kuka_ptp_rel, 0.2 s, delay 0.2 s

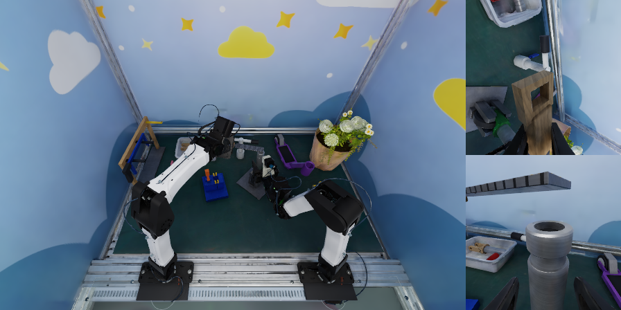R joints 37 107 37 75 20 -3, 410 -71 183, 95 29 8, 29 -96 2, 55. L joints -32 103 101 -42 -11 -104, 440 70 262, 70 -21 -68, 66 -14 73, 24. Camera -142 54 870, 65 0 -76, 0 -100 0

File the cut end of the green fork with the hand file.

R: PTP_REL {A1 1.12, A2 -1.58, A3 -4.10, A4 2.19, A5 1.08, A6 -0.10}
R: GRIP(55.1)
L: PTP_REL {A1 0.80, A2 1.33, A3 8.10, A4 -7.57, A5 -2.56, A6 3.11}
L: GRIP(0.0)
